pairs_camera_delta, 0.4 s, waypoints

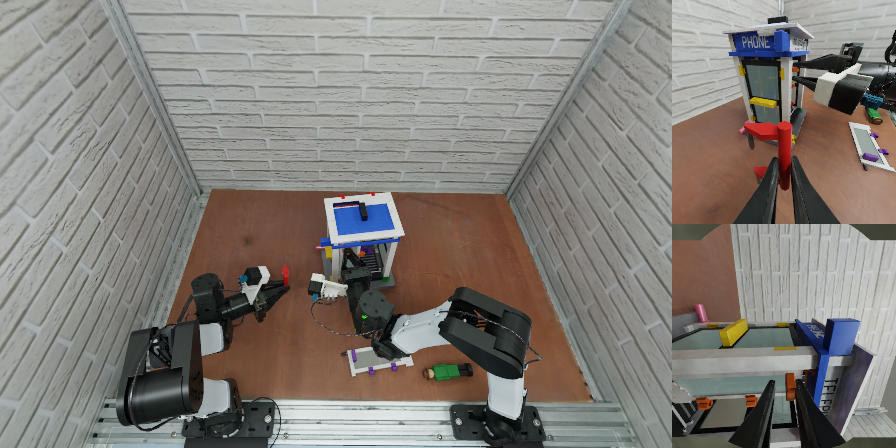R 31 80 836, -20 -80 56, 2 -58 -82, 20. L -134 159 841, 85 -31 42, 51 68 -53, 11. Camera 897, 1 -62 -78

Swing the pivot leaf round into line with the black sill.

R: position x=+1 y=+1 z=-6 rotation rx=+0.0 ry=-0.8 rz=-0.9 grip=-1 | L: position x=+0 y=+0 z=-1 rotation rx=+0.1 ry=+0.0 rz=+0.4 grip=-11
